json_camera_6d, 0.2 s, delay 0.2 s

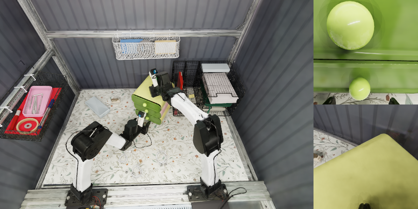R -20 -106 901, -38 -25 89, 89 -36 28, 0. L -74 108 984, 44 -42 79, 89 36 -30, 53. Camera 877, 0 -63 -78
{"right": {"position": [-0.020, -0.106, 0.901], "rotation": [-0.255, -0.897, -0.362, 0.889, -0.365, 0.278], "gripper": 0.000}, "left": {"position": [-0.074, 0.108, 0.984], "rotation": [0.158, -0.832, -0.532, 0.886, 0.358, -0.296], "gripper": 0.053}}

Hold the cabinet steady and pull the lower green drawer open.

{"right": {"position": [-0.021, -0.094, 0.910], "rotation": [-0.273, -0.907, -0.321, 0.884, -0.368, 0.287], "gripper": 0.001}, "left": {"position": [-0.077, 0.108, 0.986], "rotation": [0.167, -0.826, -0.539, 0.883, 0.368, -0.291], "gripper": 0.054}}
